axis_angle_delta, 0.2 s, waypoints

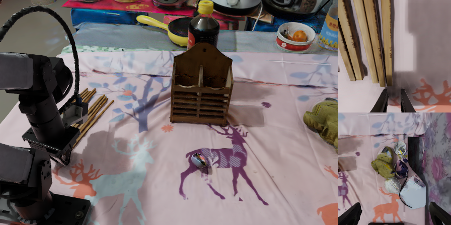R 278 -354 297, 43 0 -90, 1 -100 0, 93. L 121 317 13, 0 -1 -100, -19 -98 1, 20. Camera -238 1 554, 71 14 -69, 19 -98 0

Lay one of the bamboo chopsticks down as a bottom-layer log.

left position: 1.8 -0.2 0.3; rotation: -0.04 -0.96 0.28 1.1; gripper: 2.0
